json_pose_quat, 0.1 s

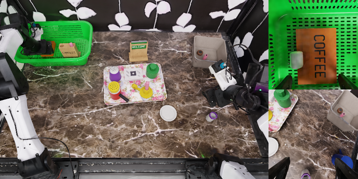R 285 -314 168, 62 15 -77, 44 -88 18, 80. L 562 460 39, 39 2 -92, 5 -100 0, 78. Camera -3 -2 719, 45 -1 -89, 0 -100 1
{"right": {"position": [0.285, -0.314, 0.168], "rotation": [0.008, 0.909, 0.245, 0.337], "gripper": 0.080}, "left": {"position": [0.562, 0.460, 0.039], "rotation": [0.006, -0.980, -0.024, -0.197], "gripper": 0.078}}

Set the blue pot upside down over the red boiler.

{"right": {"position": [0.287, -0.345, 0.154], "rotation": [-0.010, 0.927, 0.218, 0.304], "gripper": 0.081}, "left": {"position": [0.549, 0.458, 0.061], "rotation": [0.004, -0.982, -0.023, -0.189], "gripper": 0.079}}
